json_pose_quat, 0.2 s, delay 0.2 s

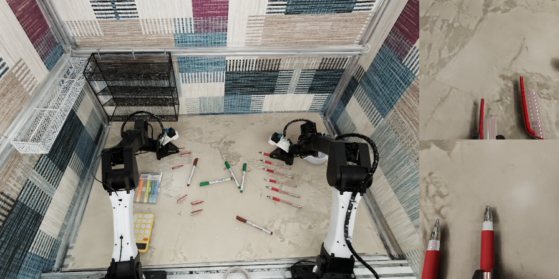R 483 -240 13, 28 69 -67, 92 -38 0, 8. L 532 205 13, 19 -80 -57, -97 -24 2, 13. Camera -113 56 880, 63 -1 -78, -3 -100 -1
{"right": {"position": [0.483, -0.240, 0.013], "rotation": [0.227, -0.760, -0.507, -0.338], "gripper": 0.008}, "left": {"position": [0.532, 0.205, 0.013], "rotation": [0.293, 0.700, -0.542, 0.361], "gripper": 0.013}}

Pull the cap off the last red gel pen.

{"right": {"position": [0.481, -0.240, 0.011], "rotation": [0.228, -0.761, -0.507, -0.334], "gripper": 0.000}, "left": {"position": [0.534, 0.209, 0.012], "rotation": [0.286, 0.703, -0.542, 0.360], "gripper": 0.000}}
